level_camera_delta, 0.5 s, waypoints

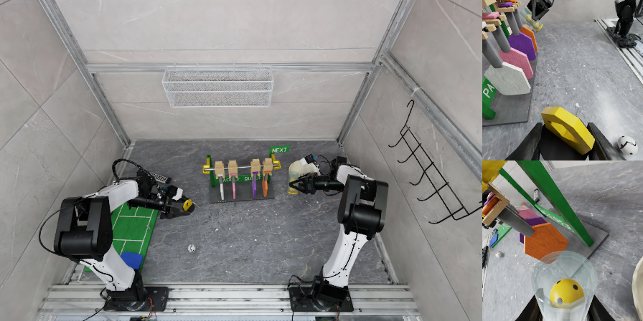R 216 780 528, -87 41 27, 47 53 70, 41. L -201 760 407, 93 37 -1, -2 4 -100, 44. Camera 890, 0 77 64, 100 0 0

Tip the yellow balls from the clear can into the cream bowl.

R546498547429541511459 L502499497496500498456
